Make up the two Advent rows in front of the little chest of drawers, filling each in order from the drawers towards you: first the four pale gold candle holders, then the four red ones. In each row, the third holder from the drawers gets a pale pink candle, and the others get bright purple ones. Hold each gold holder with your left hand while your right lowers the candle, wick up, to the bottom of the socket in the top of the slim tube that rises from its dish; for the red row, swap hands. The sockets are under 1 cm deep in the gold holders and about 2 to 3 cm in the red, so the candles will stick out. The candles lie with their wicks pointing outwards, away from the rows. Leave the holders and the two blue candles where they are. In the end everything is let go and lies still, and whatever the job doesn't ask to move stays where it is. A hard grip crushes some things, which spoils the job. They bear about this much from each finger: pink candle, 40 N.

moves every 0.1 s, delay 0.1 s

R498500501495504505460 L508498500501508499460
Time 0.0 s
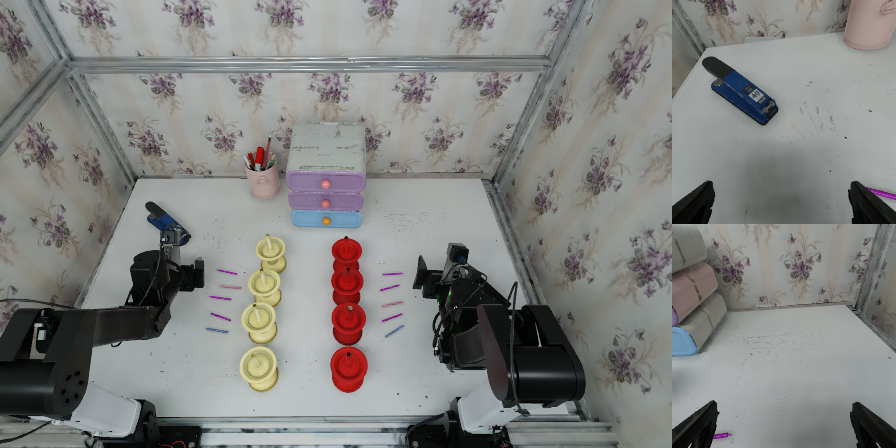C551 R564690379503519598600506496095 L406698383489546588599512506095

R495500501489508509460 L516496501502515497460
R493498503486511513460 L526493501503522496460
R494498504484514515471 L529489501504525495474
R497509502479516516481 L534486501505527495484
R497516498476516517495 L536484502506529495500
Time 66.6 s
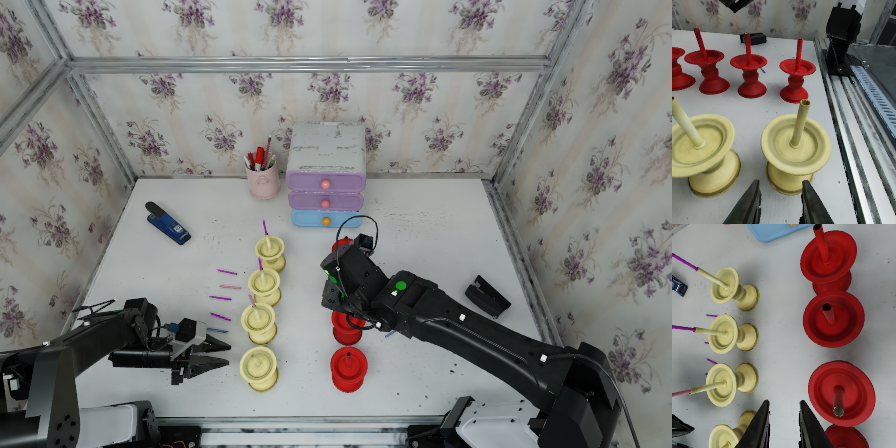C551 R502675347468579552591541493022 L449693319596529505507494400029

R543517500478518503500 L508490505506501497500
R539519497477517504500 L502489513505498496500
R537522496476516504500 L501489512505498496500
R535525495475516504500 L501489511505499496500
R533526494475516503500 L501489511506499496500
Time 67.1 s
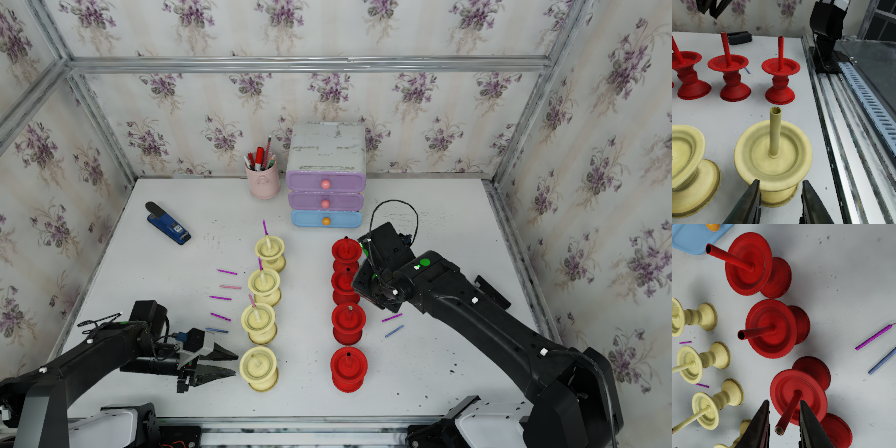C551 R518681352474588540582542461022 L452693316595530502503495400029

R531526493475516504500 L501489509505499496500
R529526493475516504500 L501491508505499497500
R527526492475516504500 L500493506504500498500
R524527492475516504500 L500495504
R521527490475516505500 L500498502
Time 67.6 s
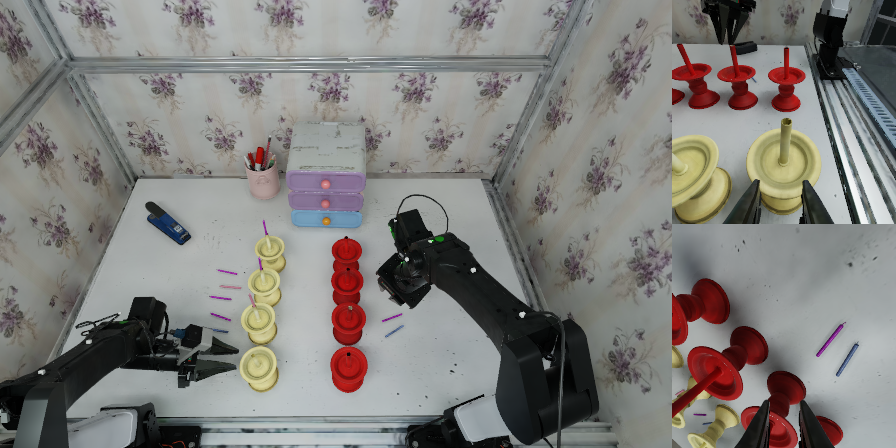C551 R532692356476595519566530432022 L452690319597526504504500400029

R518526490475516505500
R511517488481512504500 L500502498
R507515486482511503500 L500502498
R505513485483510503500 L500502498
R506515486482511502500 L500502498
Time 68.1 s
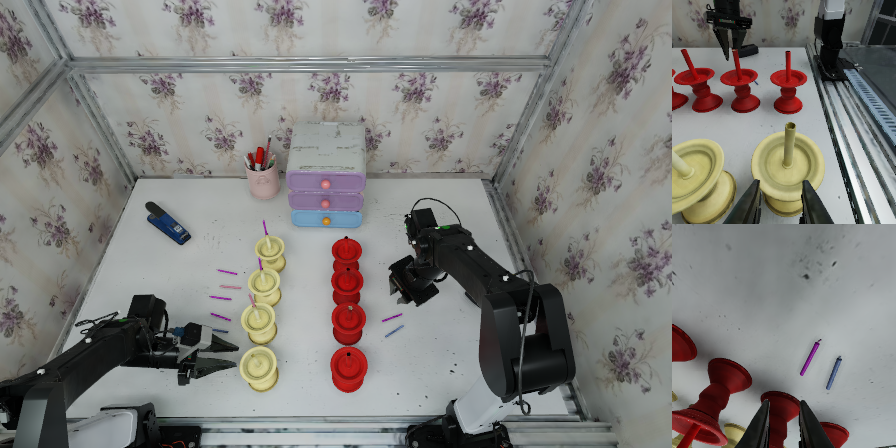C551 R537700357473596506554520418022 L452690319597526504504500400029

R506513485484509501500 L500502498
R504510484486508501500 L500502498
R502507484486507501500 L500502499
R502507484486508501500 L500502499
R502508484485508501500 L500502499
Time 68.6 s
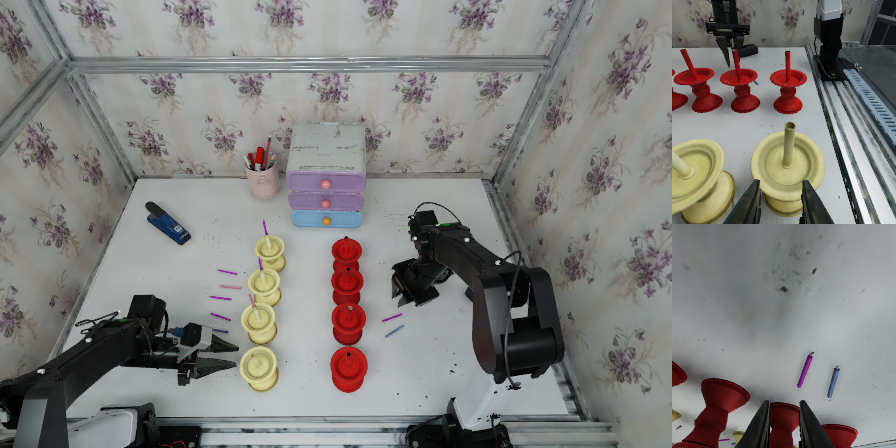C551 R538705358471596498545512412022 L452690319597526504504500400029

R503509483485508501500
R503508483486507501500
R502505483488505501500
R501501483490504500500
R501499483491503500500
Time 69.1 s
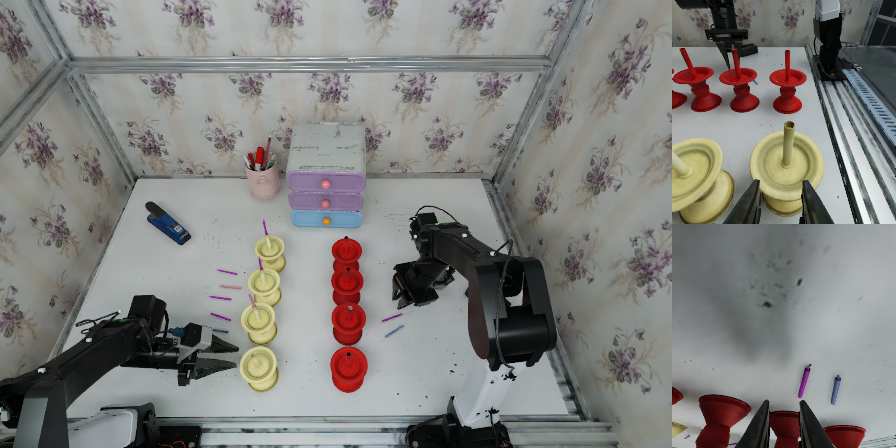C551 R538709358469595494539507408022 L452690318597526503504499400029

R501499483491502500500
R501499483491502500500
R501499483491501499500
R502500485492501499500
R502500488494501499500
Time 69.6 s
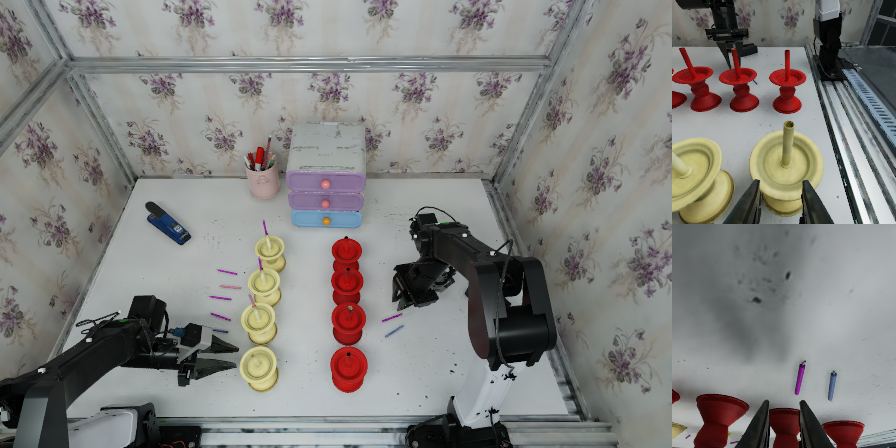C551 R538708356468594490537503407022 L452690318597526503504499400029

R501500491496500500500
R501500494
R500500497
hold
hold
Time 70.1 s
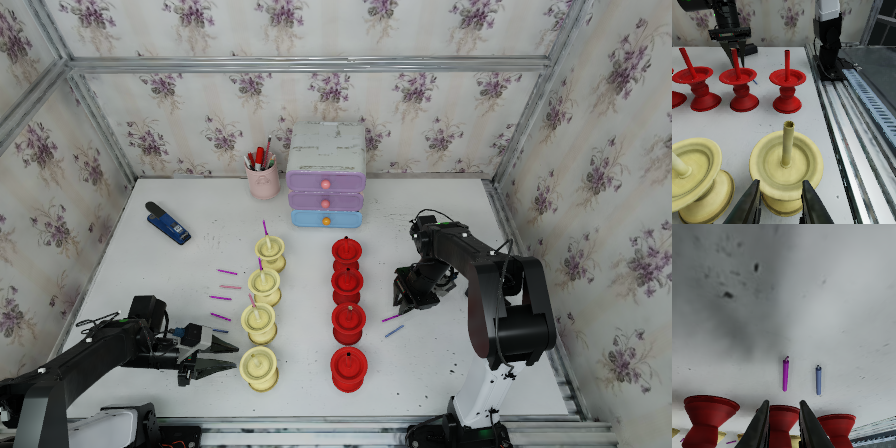C551 R539708354469594487537499407022 L452690318597526503504499400029

hold
R500503499
R500506499500501500500
R500509499
R500511499
R500512499
R500512500501502500500
R499513501
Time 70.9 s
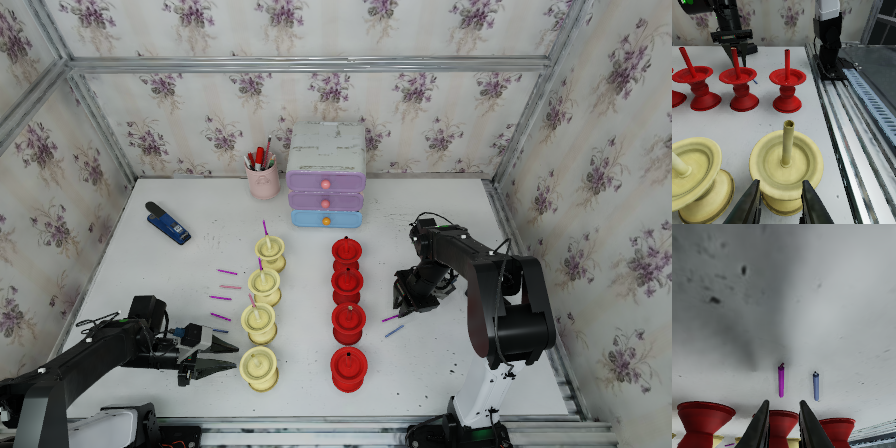C551 R539710353468594486536499407022 L452690318597526503504499400029

R499513502
R499511502
R499511502
R499510502
R499511501
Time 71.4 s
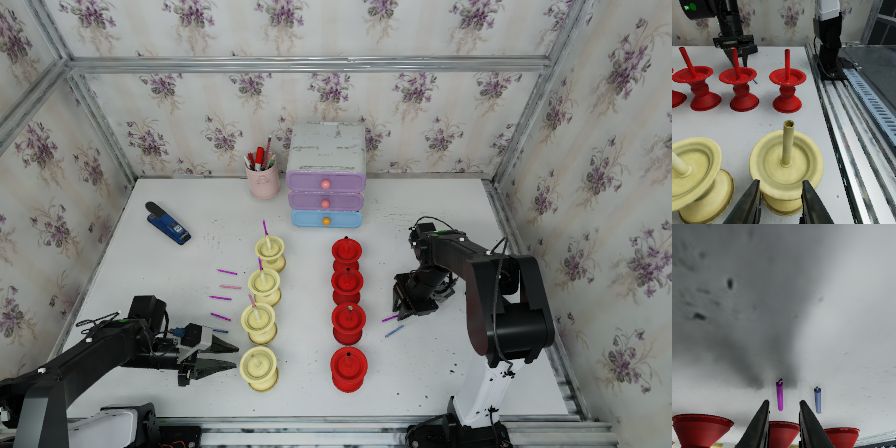C551 R539713353468594487535499406022 L452690318597526503504499400029

R499511501
R500511501
R500511501
R499511501
R500513501
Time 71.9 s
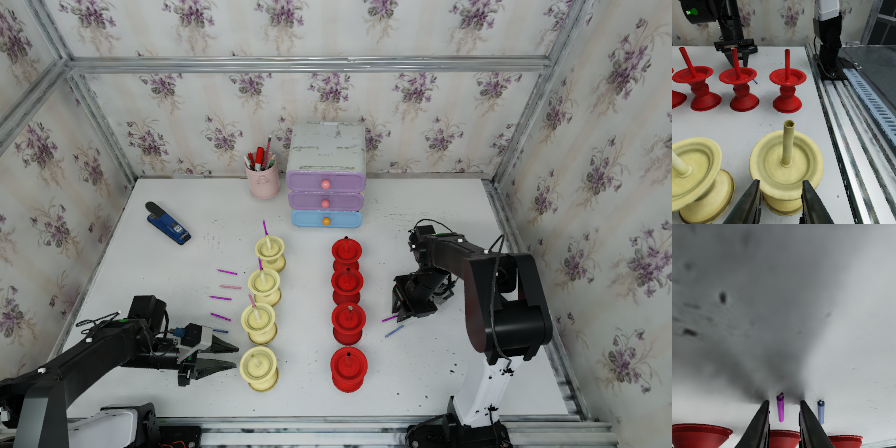C551 R539715353468594487535499406022 L452690318597526503504499400029

R500500500
R500500500500500500500
hold
hold
R500500500500500500478
R500500500500500500478
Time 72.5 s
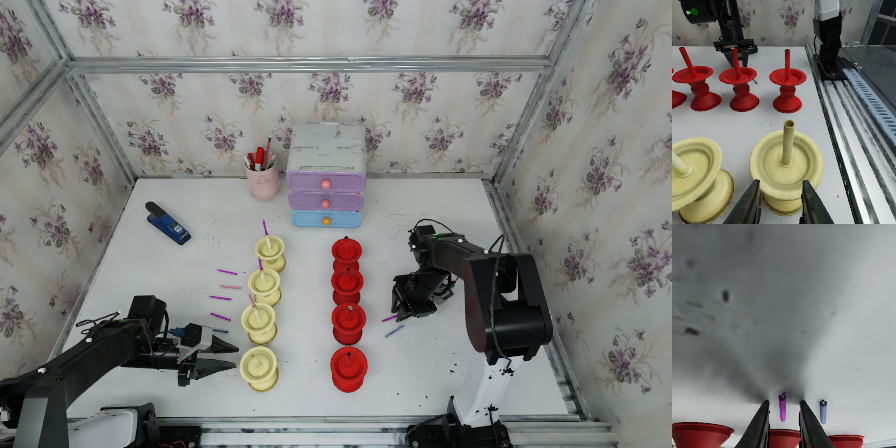C551 R538715353467594487535500406008 L452690318597526503504499400029

R501501500500500500492
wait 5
R500495500
R500489499
R499479499506495498497 L503500499
R498469501513489497497 L507500499
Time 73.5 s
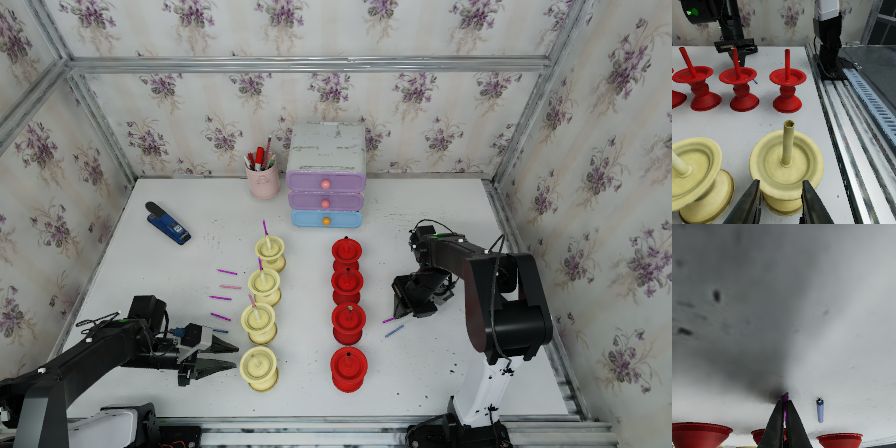C551 R539715352467593486535498406003 L452691318597526504504499400029

R496460501520484495497 L511500499
R493457498523481494497 L513499502
R490461491522480493497 L514499505
R490465486521480492497 L515498509499497500500
R488467483521481492497 L515497510499496500500
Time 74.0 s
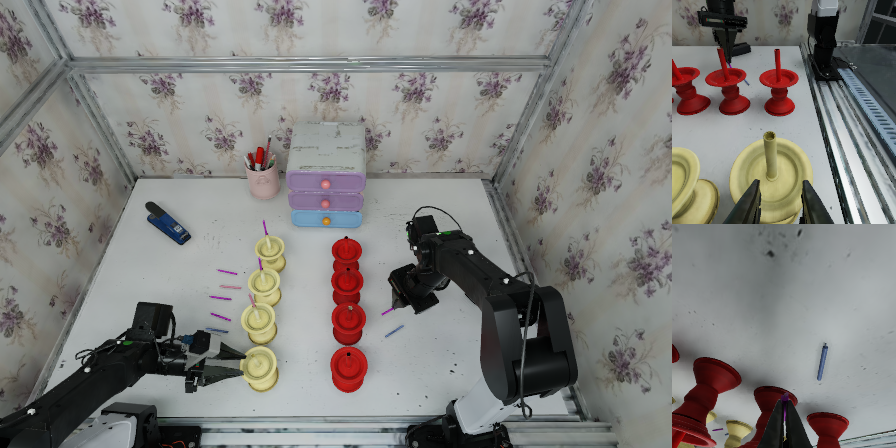C551 R535700352471596503550518415003 L457692315597526501501499400029

R487467483522481492497 L515495512500496500500
R484468482522481492497 L514494513501496500500
R483469482522482492497 L513494513502496499500
R481470482523483492497 L509494512503496499500
R480471481523484492497 L505495511503496499500
